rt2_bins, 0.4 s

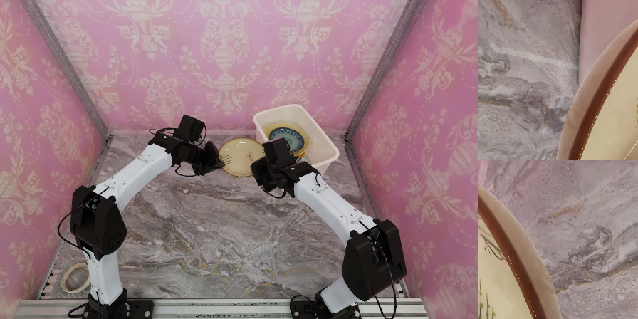R 386 -105 189, 55 38 -74, -60 -44 -67, 7. L 417 13 194, 28 -60 -75, 31 -69 66, 7. Camera -109 -46 883, 62 0 -78, 0 -100 0

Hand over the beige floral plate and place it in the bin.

0 128 128 129 128 129 125 255 122 138 137 127 130 130 174
